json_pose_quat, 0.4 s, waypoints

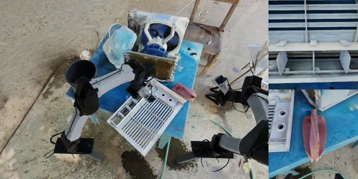R 271 -364 157, 50 58 -65, 75 -67 -2, 51. L 270 41 117, -1 1 -100, -77 63 1, 37. Camera -133 31 872, 50 2 -86, 3 -100 -1
{"right": {"position": [0.271, -0.364, 0.157], "rotation": [0.179, -0.831, -0.367, -0.379], "gripper": 0.051}, "left": {"position": [0.270, 0.041, 0.117], "rotation": [0.002, 0.429, -0.903, -0.006], "gripper": 0.037}}

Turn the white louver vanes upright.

{"done": true}
